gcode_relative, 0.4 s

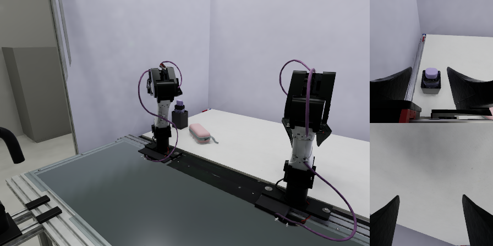R 214 -263 134, 40 21 -89, -66 74 -13, 93. L 275 471 230, 100 7 -5, 7 -100 2, 80. Camera -708 -440 511, 72 61 -34, 65 -76 0

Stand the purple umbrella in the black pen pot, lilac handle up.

T2 G91 G1 X-7.9 Y4.5 Z20.0 A1.5 B-1.4 C1.0 S80.1
